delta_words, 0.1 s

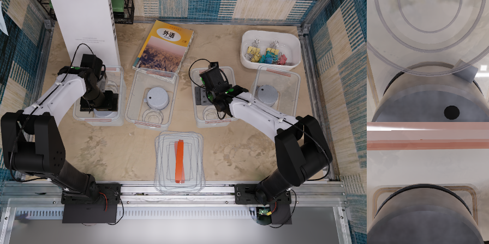R 126 814 369, -4 86 51, 100 0 9, 83. L -277 826 307, 1 100 0, 100 -1 1, 82. Camera 877, 2 96 30, 100 -3 0

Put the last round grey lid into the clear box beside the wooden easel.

R down 5 away 2 tipaway 0 close 5 L right 1 down 2 near 1 tipaway 0 close 6
